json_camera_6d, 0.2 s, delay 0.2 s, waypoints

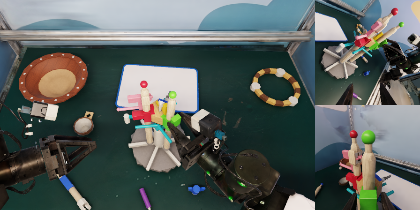R 47 40 524, -62 -67 41, 79 -52 34, 34. L -153 87 504, 86 -23 46, 48 4 -88, 42. Camera 703, 1 -54 -84
{"right": {"position": [0.047, 0.040, 0.524], "rotation": [0.010, -0.533, -0.846, 0.787, -0.517, 0.336], "gripper": 0.034}, "left": {"position": [-0.153, 0.087, 0.504], "rotation": [-0.186, -0.971, -0.149, 0.481, 0.042, -0.876], "gripper": 0.042}}

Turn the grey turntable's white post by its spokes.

{"right": {"position": [0.067, 0.063, 0.522], "rotation": [0.006, -0.534, -0.845, 0.787, -0.519, 0.333], "gripper": 0.035}, "left": {"position": [-0.153, 0.086, 0.504], "rotation": [-0.189, -0.971, -0.148, 0.477, 0.041, -0.878], "gripper": 0.043}}
